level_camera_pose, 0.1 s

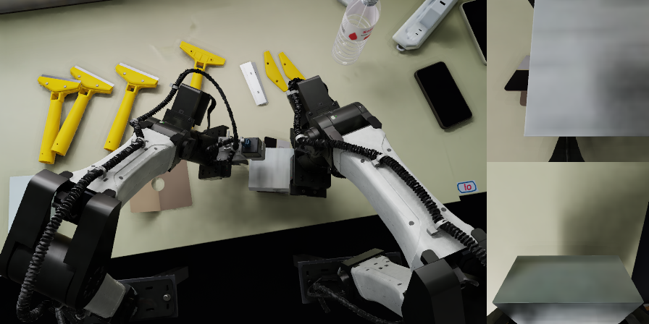R 110 726 138, -13 99 -6, -5 -6 -100, 79. L -2 770 163, 69 72 -8, -7 -4 -100, 0. Camera 796, 0 98 21, 100 0 0
R527682284487599494495494400079 L500692291569572492493496400000

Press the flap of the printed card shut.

R526685289493600499500499400068 L492676292570571493490499400042
